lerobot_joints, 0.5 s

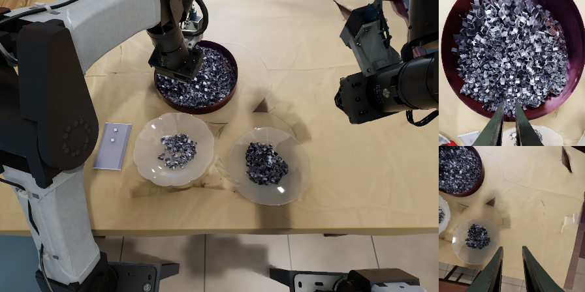R joints 4 73 67 -55 -2 -15, 309 -198 193, 47 8 -88, 32 -94 8, 32. L joints -15 125 103 -58 1 4, 445 110 62, 16 -5 -99, -32 -95 0, 19. Camera 59 1 549, 40 3 -92, 4 -100 -2
{"right_j1.pos": 4.4, "right_j2.pos": 73.5, "right_j3.pos": 67.0, "right_j4.pos": -55.2, "right_j5.pos": -2.3, "right_j6.pos": -14.6, "right_grip.pos": 34, "left_j1.pos": -14.8, "left_j2.pos": 125.0, "left_j3.pos": 102.9, "left_j4.pos": -58.4, "left_j5.pos": 0.6, "left_j6.pos": 3.8, "left_grip.pos": 20}

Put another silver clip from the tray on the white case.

{"right_j1.pos": 4.4, "right_j2.pos": 73.5, "right_j3.pos": 67.0, "right_j4.pos": -55.2, "right_j5.pos": -2.3, "right_j6.pos": -14.6, "right_grip.pos": 34, "left_j1.pos": -14.7, "left_j2.pos": 126.3, "left_j3.pos": 102.8, "left_j4.pos": -56.8, "left_j5.pos": 1.0, "left_j6.pos": 4.3, "left_grip.pos": 21}
